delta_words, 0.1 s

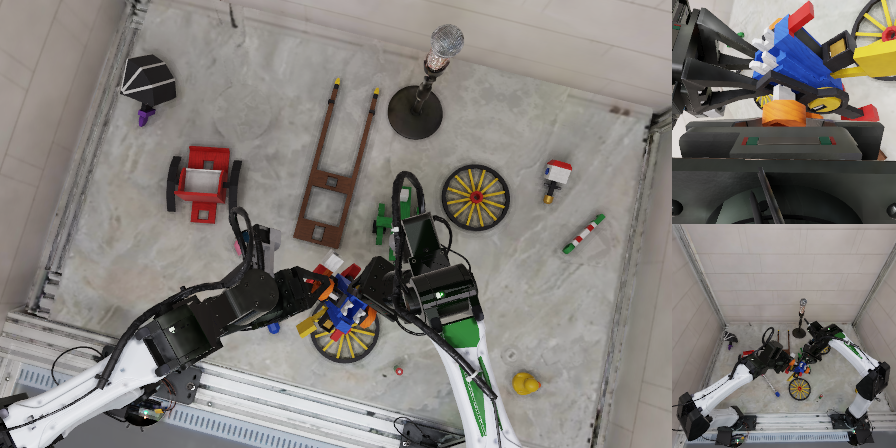R 42 911 7, -53 85 -5, -75 -44 49, 32. L -32 890 18, 72 66 24, -60 75 -27, 35. Camera 1139, 0 99 13, 100 0 0

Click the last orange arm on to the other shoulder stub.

R left 3 up 3 away 4 tipaway 1 tipleft 1 close 12 L right 10 down 8 near 8 tipnear 1 close 12
